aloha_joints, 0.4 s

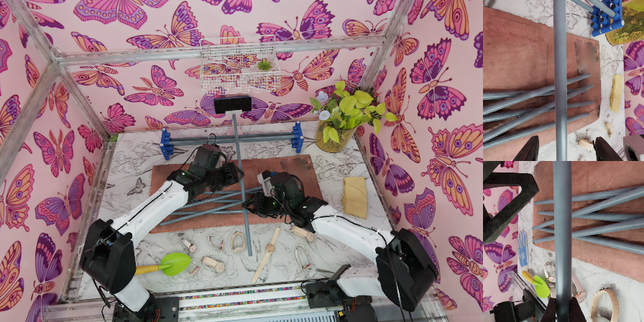R joints 35 77 43 -7 -24 51, 266 -36 147, 33 74 -58, 7 -64 -77, 12. L joints -36 99 77 -24 14 -48, 362 -9 180, 41 -61 -68, -4 -76 65, 50. Camera -97 1 943, 56 -4 -83, -8 -100 -1
[-0.621, 1.722, 1.348, -0.412, 0.252, -0.841, 0.53, 0.614, 1.345, 0.759, -0.116, -0.423, 0.894, 0.13]

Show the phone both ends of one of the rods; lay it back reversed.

[-0.624, 1.728, 1.346, -0.395, 0.242, -0.841, 0.53, 0.615, 1.343, 0.757, -0.093, -0.424, 0.903, 0.00]
